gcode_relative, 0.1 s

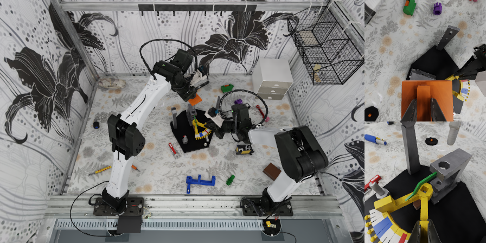R 347 -74 87, 37 78 -50, 90 -43 1, 10. L 418 4 227, 27 -41 -87, -83 -56 1, 15. Camera -125 39 903, 52 1 -86, 0 -100 -1

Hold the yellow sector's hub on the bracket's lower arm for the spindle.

T1 G91 G1 X0.0 Y0.0 Z0.0 A0.0 B0.0 C0.0 S0.0
T2 G91 G1 X0.0 Y0.0 Z0.0 A0.0 B0.0 C0.0 S0.0
